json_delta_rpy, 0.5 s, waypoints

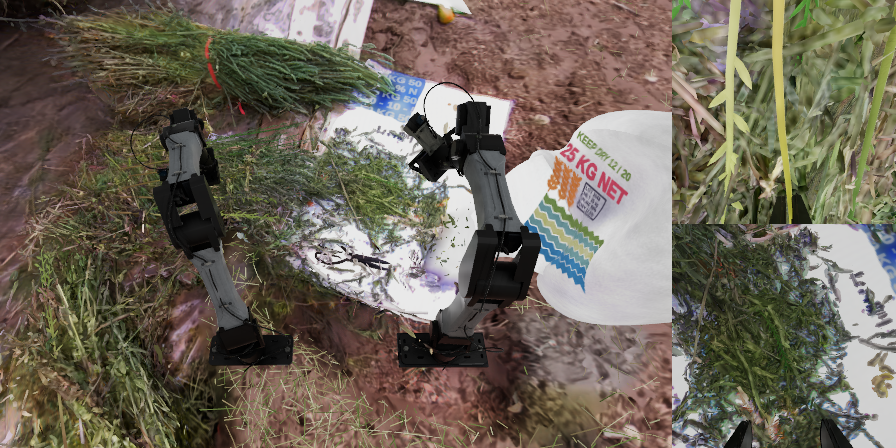R 408 -180 211, 50 43 -75, 72 -69 7, 39. L 451 373 79, 21 5 -98, 95 23 21, 5. Camera -190 10 976, 48 1 -88, 0 -100 -2

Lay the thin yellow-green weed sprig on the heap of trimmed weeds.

{"right": {"position": {"x": 0.0, "y": -0.2, "z": -0.1}, "rotation": {"roll": -0.1, "pitch": 0.0, "yaw": 0.0}, "grip": 0.43}, "left": {"position": {"x": -95.9, "y": 79.8, "z": 102.6}, "rotation": {"roll": 2.0, "pitch": -8.7, "yaw": 21.1}, "grip": 0.00}}
